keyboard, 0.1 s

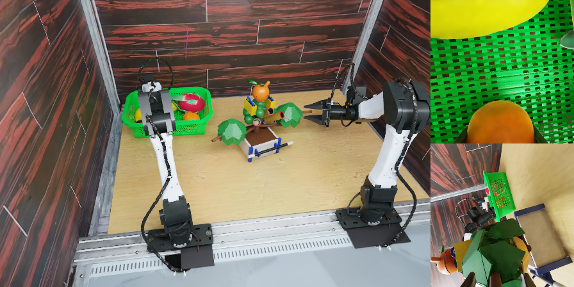R 363 691 920, -91 22 34, 12 95 -29, 40. L -219 798 985, 12 92 37, 99 -12 -3, 52. Camera 835, 0 68 73, 100 0 0

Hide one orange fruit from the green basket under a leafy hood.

L> x11
